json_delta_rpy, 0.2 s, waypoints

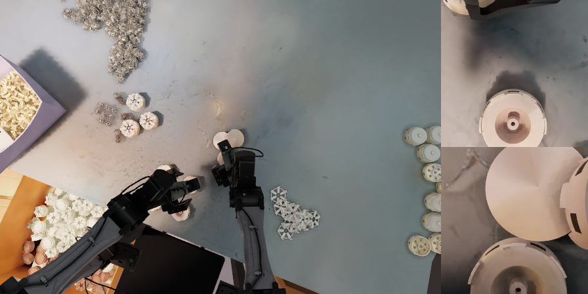R 428 -23 27, 32 38 -86, 72 -69 -4, 86. L 297 80 76, 33 -42 -85, -78 -63 1, 82. Camera 383 -11 897, 9 4 -99, 36 -93 0

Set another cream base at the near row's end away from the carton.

{"right": {"position": {"x": 11.5, "y": 5.1, "z": -8.1}, "rotation": {"roll": 0.4, "pitch": -1.0, "yaw": -1.5}}, "left": {"position": {"x": -0.2, "y": -0.3, "z": 0.0}, "rotation": {"roll": -0.1, "pitch": 0.4, "yaw": -0.6}, "grip": 0.90}}
